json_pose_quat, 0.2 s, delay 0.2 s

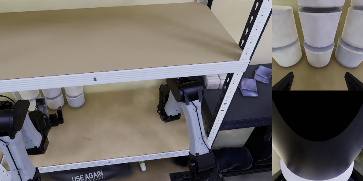R 492 -343 41, 82 -55 -13, -56 -83 2, 87. L 389 298 70, 97 -1 -24, -1 -100 0, 94. Camera -346 -19 880, 71 -9 -70, -13 -99 0
{"right": {"position": [0.492, -0.343, 0.041], "rotation": [0.198, 0.720, -0.212, 0.631], "gripper": 0.087}, "left": {"position": [0.389, 0.298, 0.070], "rotation": [0.001, 0.787, -0.005, 0.617], "gripper": 0.094}}

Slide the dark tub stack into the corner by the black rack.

{"right": {"position": [0.490, -0.343, 0.041], "rotation": [0.201, 0.718, -0.215, 0.631], "gripper": 0.077}, "left": {"gripper": 0.095}}
